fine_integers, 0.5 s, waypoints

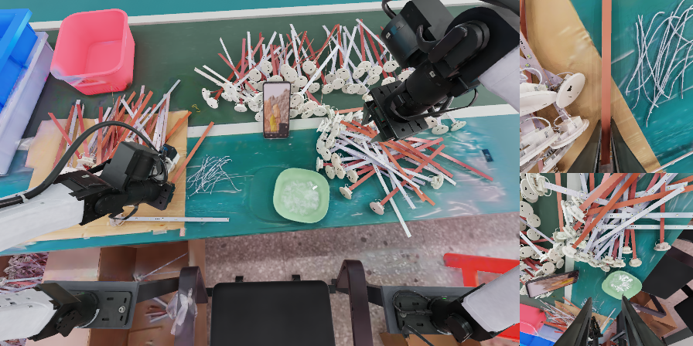R 360 -225 197, 11 8 -99, -92 -37 -13, 36. L 286 254 17, 35 -14 -93, -40 -92 0, 10. Camera 96 2 610, 37 1 -93, 1 -100 -1
36020,-22549,19716,-25005,16847,-767,3588,28576,25386,1653,29513,-6113,5770,972

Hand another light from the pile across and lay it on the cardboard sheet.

35921,-22579,19648,-25005,16847,-767,3660,28824,25860,1267,29581,-6010,5707,0
